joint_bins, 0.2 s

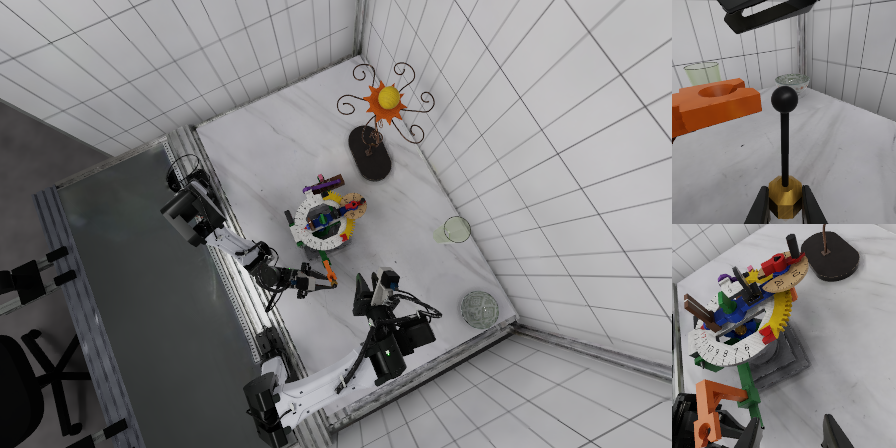R joints -4 98 91 -68 -55 -50, 361 -194 234, 19 81 -56, 85 -42 -32, 38. L joints -72 122 57 62 -38 1, 266 -164 128, 83 -56 -5, -56 -82 -5, 20. Camera 297 -149 976, 8 16 -98, 89 -45 0

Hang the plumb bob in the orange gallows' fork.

128 128 128 128 128 128 97 129 128 127 128 130 128 0
